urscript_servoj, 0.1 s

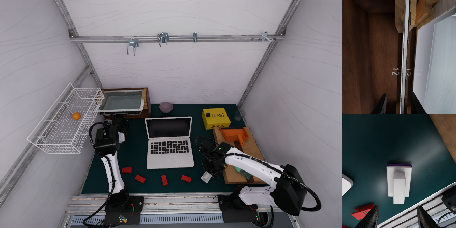R joints 42 75 50 -66 -3 86, 139 -166 81, -3 3 -100, -68 -74 0, 49. L joints 11 131 65 64 -4 -93, 576 438 110, 96 27 -3, 3 1 100, 32. Camera -134 52 890, 66 0 -75, -1 -100 0
servoj([0.7385, 1.3021, 0.8677, -1.1491, -0.0476, 1.5064]) # right
rq_move(121) # right
servoj([0.1951, 2.2851, 1.1281, 1.1155, -0.0704, -1.6261]) # left
rq_move(169) # left

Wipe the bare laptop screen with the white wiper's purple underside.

servoj([0.7410, 1.3085, 0.8094, -1.0429, -0.0421, 1.5183]) # right
rq_move(119) # right
servoj([0.1993, 2.2704, 1.0864, 1.1335, -0.0664, -1.6263]) # left
rq_move(166) # left
